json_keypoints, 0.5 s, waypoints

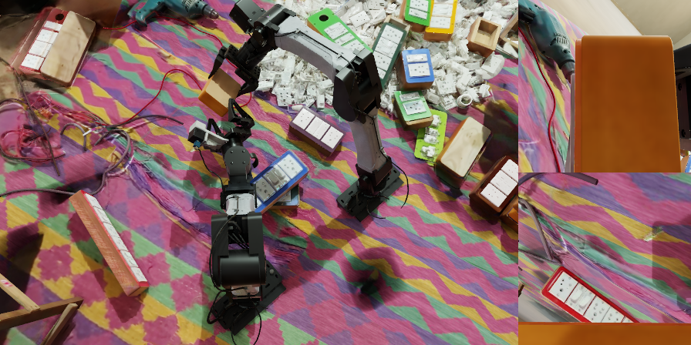R 446 -68 177, 15 71 -69, -80 -32 -50, 82. L 380 -8 185, 92 -40 -2, -24 -60 76, 95. Camera -26 212 1073, 24 -20 -95, -65 -76 0
{"right": {"points": [428.2, -153.2, 259.3, 486.5, -51.4, 202.6, 405.1, -84.0, 151.3]}, "left": {"points": [270.6, 40.2, 187.3, 366.4, -42.5, 228.2, 394.4, 26.3, 140.9]}}

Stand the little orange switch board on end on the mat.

{"right": {"points": [428.2, -153.2, 259.3, 470.0, -58.1, 192.1, 421.6, -77.4, 161.7]}, "left": {"points": [293.4, 31.0, 194.1, 389.4, -50.9, 236.1, 417.6, 17.6, 148.6]}}
